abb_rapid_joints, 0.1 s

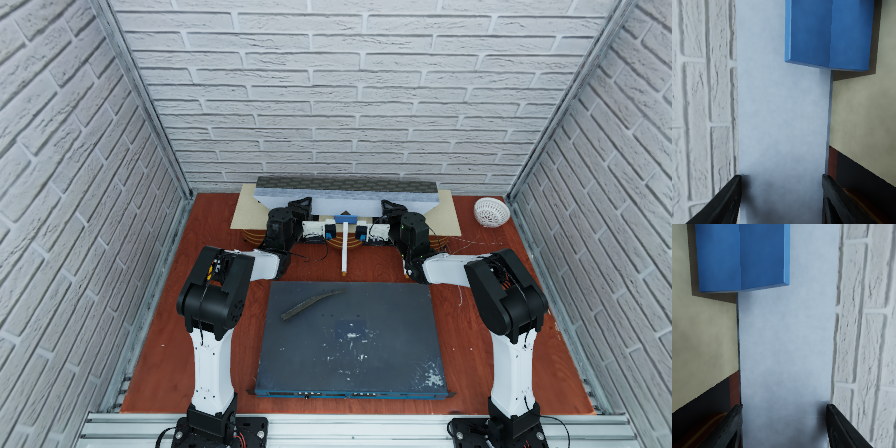R joints 24 120 68 40 7 -85, 540 -84 139, 93 28 -22, 23 0 97, 59. L joints -16 119 65 41 5 87, 548 137 140, 91 -35 -21, -22 0 -97, 59. Camera -118 64 890, 63 -1 -78, 0 -100 1
T_ROB_R: MoveAbsJ [24.5,120.1,67.6,39.8,6.9,-84.9], vmax, fine, tool0;
T_ROB_R: g_MoveTo 58.8;
T_ROB_L: MoveAbsJ [-15.5,118.6,64.8,41.3,5.2,87.1], vmax, fine, tool0;
T_ROB_L: g_MoveTo 58.8;

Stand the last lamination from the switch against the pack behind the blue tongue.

T_ROB_R: g_MoveTo 46.3;
T_ROB_L: MoveAbsJ [-15.7,118.8,64.8,41.0,4.4,87.1], vmax, fine, tool0;
T_ROB_L: g_MoveTo 46.6;
